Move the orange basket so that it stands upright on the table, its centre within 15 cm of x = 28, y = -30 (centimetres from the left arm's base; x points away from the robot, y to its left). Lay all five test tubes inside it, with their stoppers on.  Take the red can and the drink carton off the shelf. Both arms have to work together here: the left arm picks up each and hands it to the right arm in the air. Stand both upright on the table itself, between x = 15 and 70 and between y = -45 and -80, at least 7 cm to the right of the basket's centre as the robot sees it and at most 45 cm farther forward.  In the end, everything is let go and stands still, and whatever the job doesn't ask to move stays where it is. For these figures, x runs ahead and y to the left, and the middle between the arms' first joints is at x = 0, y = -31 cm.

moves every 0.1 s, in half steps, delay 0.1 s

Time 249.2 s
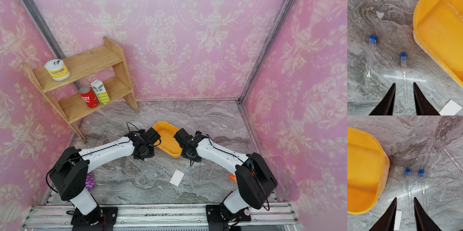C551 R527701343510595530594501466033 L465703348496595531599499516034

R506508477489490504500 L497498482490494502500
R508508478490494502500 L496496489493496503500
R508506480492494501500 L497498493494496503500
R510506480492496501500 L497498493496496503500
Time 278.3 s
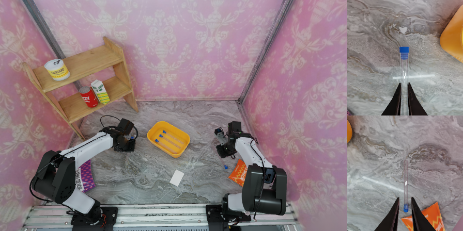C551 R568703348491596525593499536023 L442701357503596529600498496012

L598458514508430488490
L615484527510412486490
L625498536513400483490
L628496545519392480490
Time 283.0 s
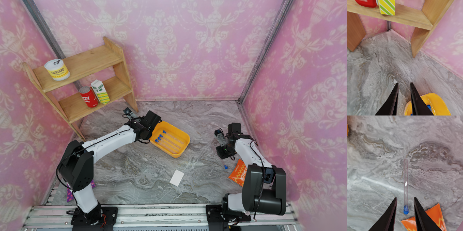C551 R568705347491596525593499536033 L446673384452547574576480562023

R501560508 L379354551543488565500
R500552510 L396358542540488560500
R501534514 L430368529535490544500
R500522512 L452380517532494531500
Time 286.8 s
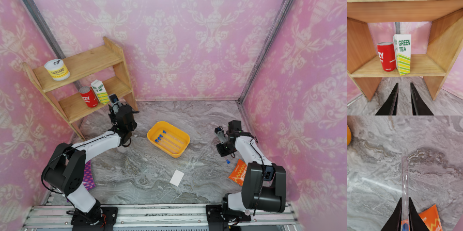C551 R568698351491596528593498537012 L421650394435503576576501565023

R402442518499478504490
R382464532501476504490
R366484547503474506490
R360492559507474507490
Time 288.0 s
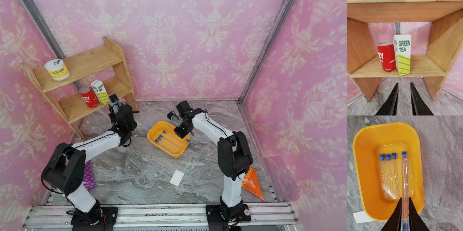C551 R508694375471593522564501576012 L421650394435503576576501565023

R446564524496488491490
R468576516493492485490
R487570507495496485490
R494558509497498486490
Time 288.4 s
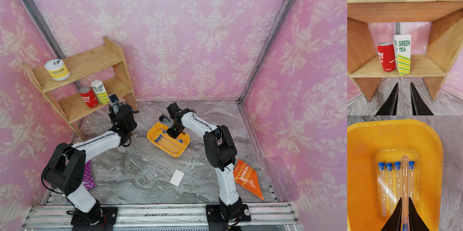C551 R500706378474595515559503581012 L421650394435503576576501565023

R494532511502498491490
R492514514507498495490
R488500514510498498490
R488496514510498500490
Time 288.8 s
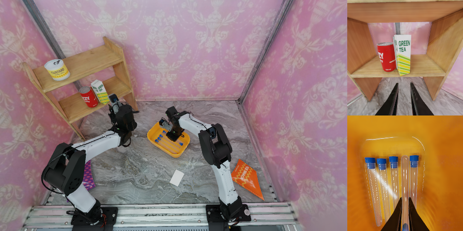C551 R500713377479597512559503581012 L421650394435503576576501565023

R488496512508498499490
R490496510506498499490
R491496508506498499490
R491496508506498499490
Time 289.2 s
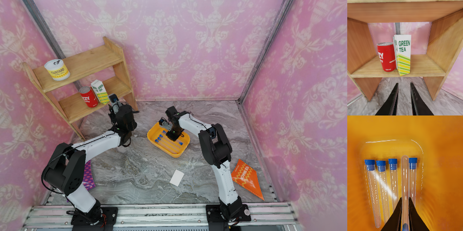C551 R500713378478597513559502581012 L421650394435503576576501565023

R491498508
R493498507
R497498507
R499500504
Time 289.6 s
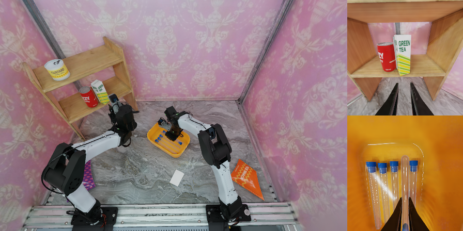C551 R499712379479597515558500581012 L421650394435503576576501565023

hold
hold
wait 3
R500496500500500500514 L500500500500500500540
R500494500500500500512 L500500500500502500540
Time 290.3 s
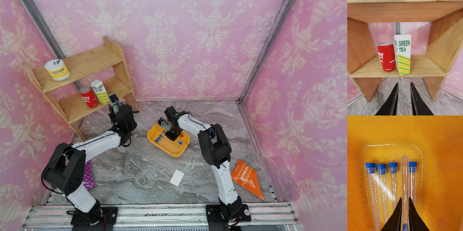C551 R499712379479597515558500581012 L421650394435503576576501565032

R499474496503500504509 L500500500500500500524
R499456492503500506500
R497416484509498515500 L496500503500498500500
R496374478514494522500 L493500507500494500500
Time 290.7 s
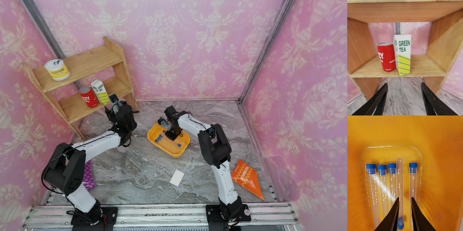C551 R498711379478596516558500581023 L421650394435503576576501565065

R501332461523482538500 L488500521500484500500
R509316448528472550500 L479502528498476500500
R519322427530456562500 L463504540498470500500
R525330426532446573500 L449508542496466501500
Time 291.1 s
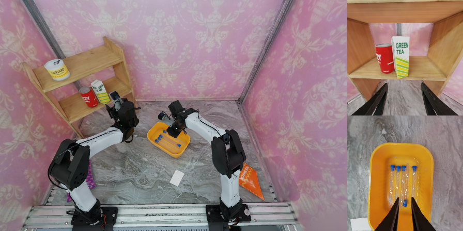C551 R499689374461589524551499586023 L421649398430502571571499570065

R524336420530436582500 L439508542496472501500
R518334411529428588500 L438510538494478501500
R508346411524430585500 L441510531494488501500
R503358406517432580500 L447510530494494501500
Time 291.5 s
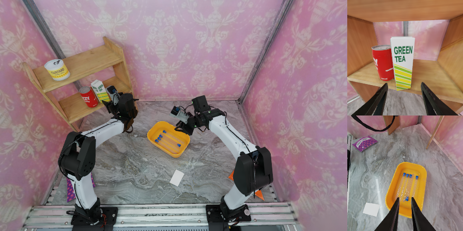C551 R506665366427565522530500596023 L412649406421502561561499579065

R498392415508444564500 L460510526
R498414425503456550500 L470510524
R498436445502470534500 L481510520
R499454460500482522500 L487508517
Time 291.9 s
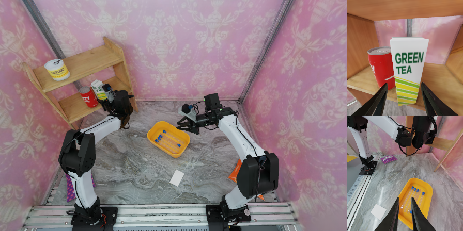C551 R507652358409542506506499600023 L406650409419503558558499581065

R501468471499488514500 L492508512
R502478477496494511500 L496508509
R503480481498496509500 L497508507
R503482485496496509500 L497508507
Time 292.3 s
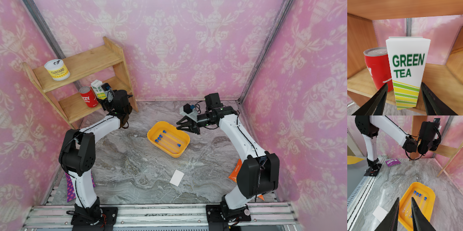C551 R506649356407537502501498600023 L405650410419503559559499581065

R503486485497498507500 L497508505
R504488487 L497506505
R502490491 L496504503
R501494494
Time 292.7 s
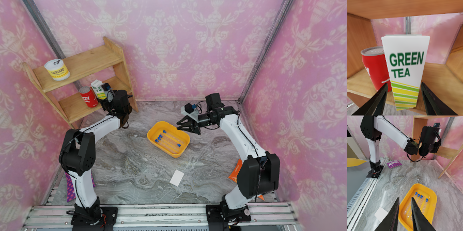C551 R506647354406534500500500600023 L405651411420503559559500580065

hold
R500504500
R500506500
R500506500
R500504500
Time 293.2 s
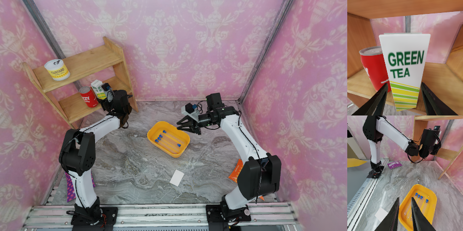C551 R506647354406533500500499600023 L404651411420503560560501580065

hold
hold
hold
R500502502500500500540 L500500500500500500461
R500502502500500500540 L500500500500500500461
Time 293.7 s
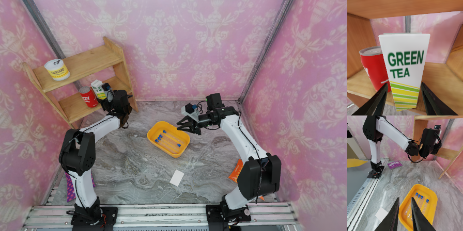C551 R506647354406534500500500600032 L404651411420503560560501580056

R500502502500500500534 L500500500500500500480
R500502502500500500514 L500500498500498500488
R500502502500500500507 L500500498500498500488
L500500500500500500488
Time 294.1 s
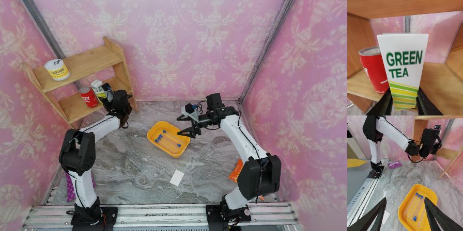C551 R506647354406534500500500600075 L405651411420504560560501580040

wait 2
L500498500
L500496500
L502490498
L506484497
L519478484
L536472473502504500490
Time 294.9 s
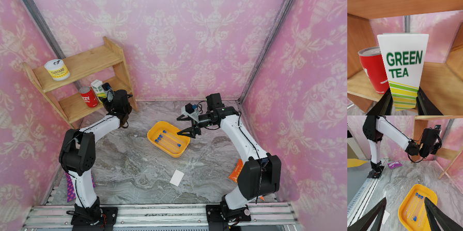C551 R506647354406534500500500600075 L405651411420504560560502580040

L562474452504518499490
L589476434504534499490
L611486420504562499490
L620492423506582497490
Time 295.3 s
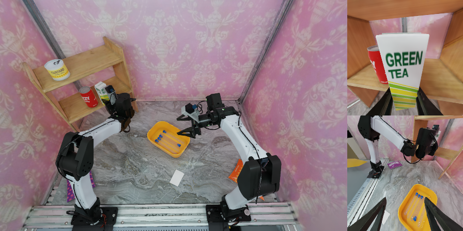C551 R506647354406534500500500600075 L413651405425505566567504575039

L621496427509600494490
L624478432516610489490
L630464433521616484490
L642458433523622481490
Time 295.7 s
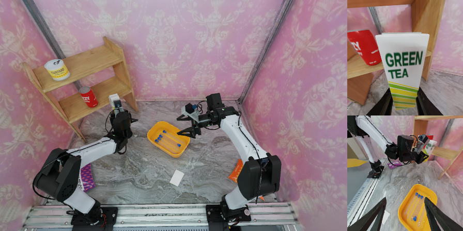C551 R506647354406534500500500600075 L428662392463514592593511536039

L652458429523626481490
L654462422521628482490
L651460417521628482490
L646456412523628481490
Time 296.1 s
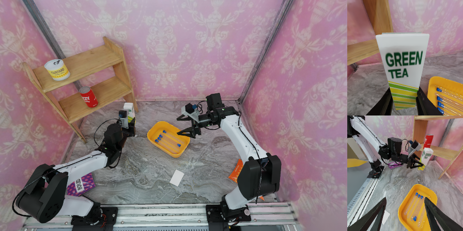C551 R506647354406534500500500600075 L447668382520520596598503479039

L647452403525628481490
L648450397527630481490
L645460392525632483490
L636466389524632485490
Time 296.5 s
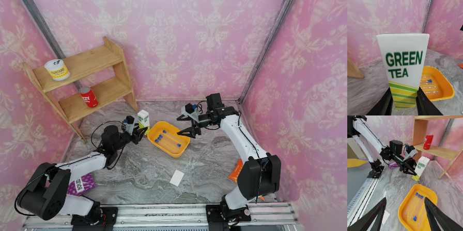C551 R506647354406534500500500600075 L469674370576520562564492424039

L619452398528620485490
L602440406531608482490
L576440419531584482490
L558450428528566485490
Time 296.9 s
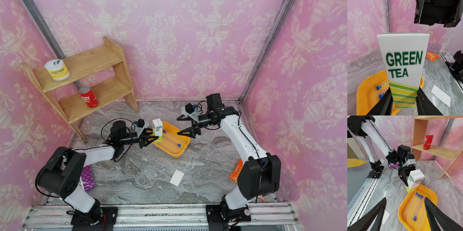C551 R506647354406534500500500600075 L483675361596515523525489404039

L533456447524544487490
L518458464522528490490
L510458476519518490490
L508462480517514491490
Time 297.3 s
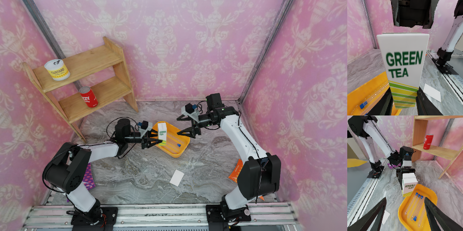C551 R506647354406534500500500600075 L488673356599512505506492400039

L507464484515510491490
L507464484515510491490
L506466489515508493490
L504470491513506493490
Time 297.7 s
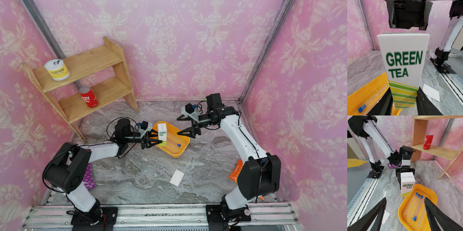C551 R506647354406534500500500600075 L488672354600509501502495400039

L503478495509502496490
L499484496506500497490
L500488498
L498492498
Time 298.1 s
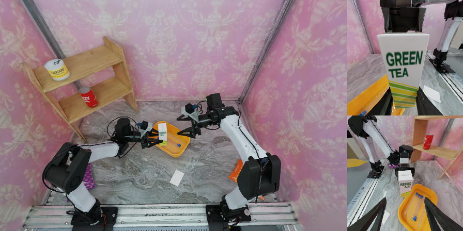C551 R506647354406534500500500600075 L489669354600508500500498400039

hold
hold
L498506500
L498506500
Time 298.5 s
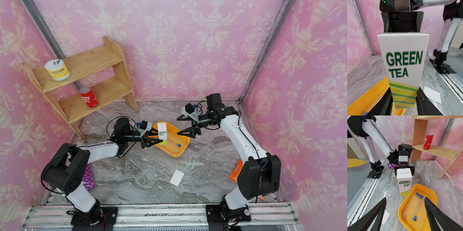C551 R506647354406534500500500600075 L489668354600507500500500400039

L498506500
L500506500
L498506500
L500506500
L500506500
L500506500
R492502500 L500506500
R484506499 L500504500
R461514497
R442518497
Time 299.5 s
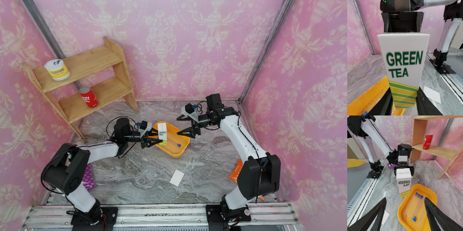C551 R505649354406533500500501600075 L489668354600507501501499400039

R422520498
R417514503506504499500
R427508512508506500500
R436504516508508500500
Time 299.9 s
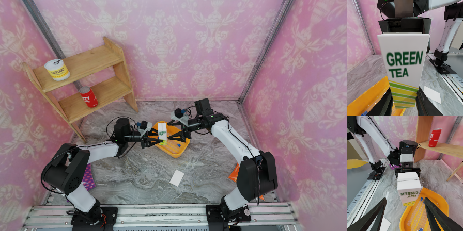C551 R494654352406534495496504600075 L489668354600507501501499400039

R455502519508510500500
R467504518506510499500
R481502516506508499500
R488500514506506499500
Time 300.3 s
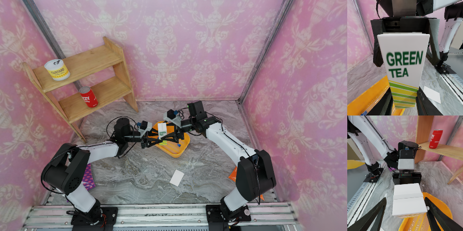C551 R488655352406533497498502600075 L489669354600507501501499400039

R492500510504504499500
R493500507
R493500505
R493500505
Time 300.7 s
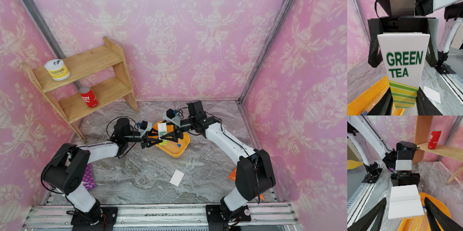C551 R487655353406533498499501600075 L489669354600507501501499400039

R494500503
R494500503
hold
hold
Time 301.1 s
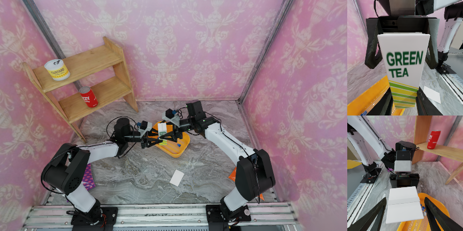C551 R486655354406533500500500600075 L489669354600507501501499400039

hold
hold
R500498498500500500460
R500498498500500500460
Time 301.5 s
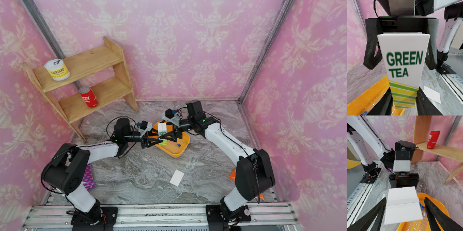C551 R486655354406533500500500600057 L489669354600507501501499400039

R500498498500500500469
R502498502502502500486
R502498502502502500487
R502498502502502500487
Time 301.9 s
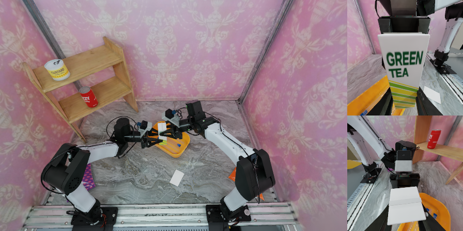C551 R486655353406533499500501600040 L489669354600508501501498400039

R502498502502502500487
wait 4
L500500498502502500538
L498498498502502500538
R506492499 L486500501502502500525
R509480494503496504490 L474508505
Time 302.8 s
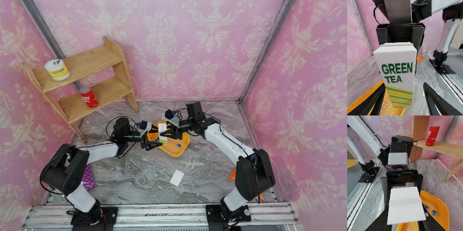C551 R487657354407536502503501600039 L489667353600506500500501400075

R529476501501498506490 L445510510496492503500
R549474509501502506490 L419508515494484503500
R581476532503512507490 L388504523491468504500
R599476542505520507490 L373504528488456502500
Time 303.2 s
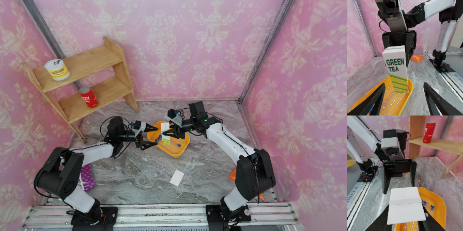C551 R494659359408538508510502599039 L479664354600505505505505400076

R611486559506528509490 L361502538486436501500
R613498570506534509490 L355500550486420499500
R611506583506538509490 L353496560483406497500
R611506593508542509490 L346492569484398493500
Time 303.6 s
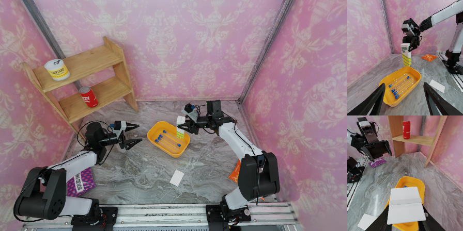C551 R514662371412538529532503595039 L457659357593503538538508408076

R604514599509542506490 L339496575482392491500
R598530602509540506490 L331504578480388490500
R582558589505534505490 L326508579477386488500
R569574577507528505490 L319512577479384486500
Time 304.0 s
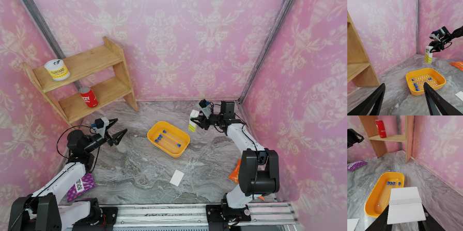C551 R529666384420537548552502585039 L438652364568499573573509432076

R547584556509520504490 L314516573479382486500
R533588547511514504490 L309514568481382485500
R521576537515508503490 L322506558486392488500
R514562534517504503490 L334496549490402490500
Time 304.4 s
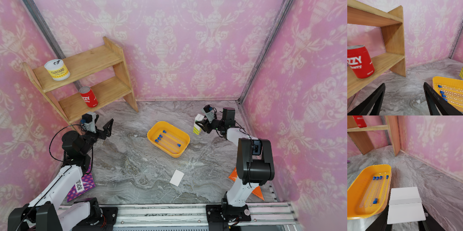C551 R538687391428539557563506577039 L414649374519500598598503481076

R511534528519502503490 L367504537490422492500
R506514523519500503490 L393514526490438492500
R505512515511500502490 L424520516491458494500
R504514509506498501490 L445520512491470494500
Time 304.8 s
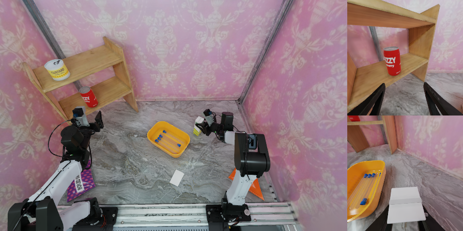C551 R539692393428536560565501576039 L402647378493499600600502507076

R503514506 L459520510491480494500
R503514504 L465518511493484493500
R504514501 L469520510493486493500
R504514501 L471520509493488495500
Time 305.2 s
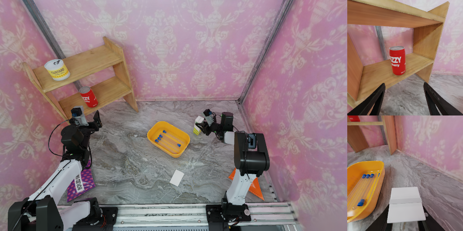C551 R539692394429534561565500576038 L399647378487500599599502513076

R504514501 L477518506493490495500
R502514500 L487510505495494497500
R502512500 L494502501
R502512500
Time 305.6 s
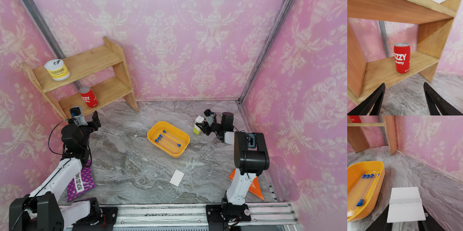C551 R539692394428533561564499577039 L396650379483503598598500517076

R502514498
R500512498
R500512500
R502512500
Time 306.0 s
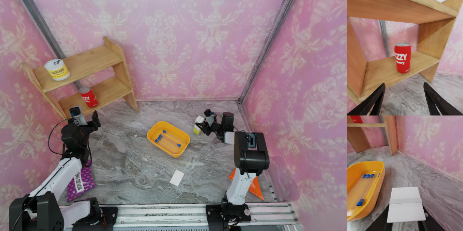C551 R539692394427532560563498577039 L396650379482504598598500518076

R502512500
R500512498
R500512498494502501490
R500512498494502501490
R500512498494502501538 L500500500500500500516
R502510498494502501538 L500500500500500500516
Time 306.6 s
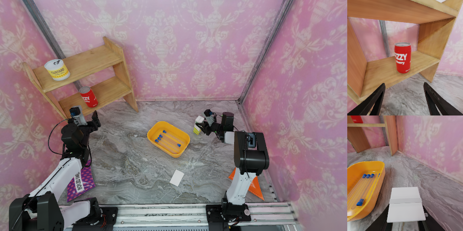C551 R539693395428533561564499577050 L396650379482504598598500518083

R500504498496502501525 L500500500500500500509
R496476499506498501500
R494466501511496502500
R494466501511496502500
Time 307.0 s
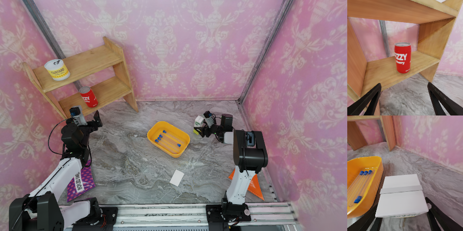C551 R540697394429537560565503576075 L396650379482504598598500518092

R496468501511496502500
R496468501511496502500
R496476499509496502500
R504480491
R514486485
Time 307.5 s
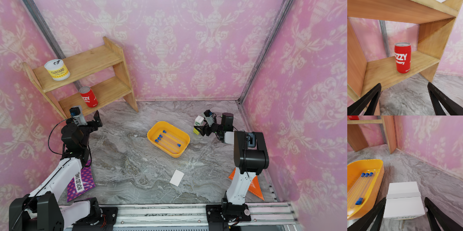C551 R540693394428534560564500577075 L396650379482504598598500518092

R533478469
R547472459
R542462441496494499500
R528456430494486499500
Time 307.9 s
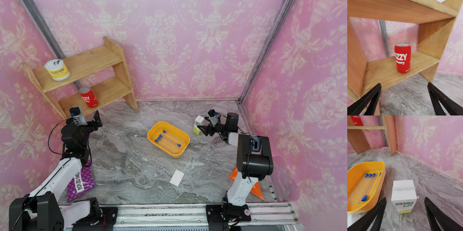C551 R545687391428532562565498576075 L396650379482504598598500518092

R487450419492474500500 L498500509
R456448415490466500500 L495500517
R421440413488456500500 L491500540
R399428415490448500500 L488498557
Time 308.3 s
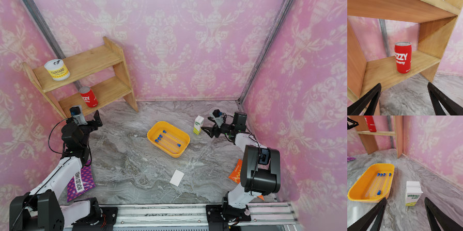C551 R544676380423532555557496582075 L395651381482505598598500518092

R384424412490444500500 L484492578
R383424408488444500500 L480488591506502501500
R389428405486446501500 L481484595509502502500
R391428406486448499500 L483484593509502502500
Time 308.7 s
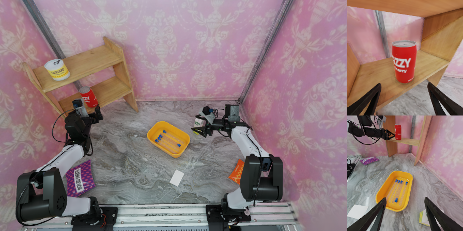C551 R526661369411532532531494595075 L391653394480508598598500520092

R407436416486454499500 L490484577509504502500
R421444423486460499500 L492484565507504503500
R447468443484470499500 L496486542506504501500
R464490460481478497500 L499490527506504501500
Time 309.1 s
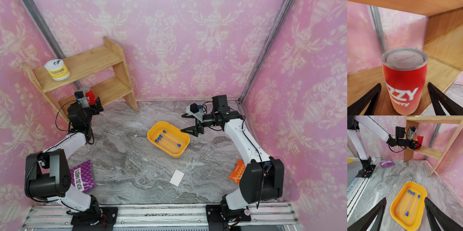C551 R510647358406532510508492599075 L389652406480506598598500520092

R482508479481488497500 L503496514
R492518489483494497500 L504498509
R497516493486496499500 L505496507
R495514497487496498500 L505494505
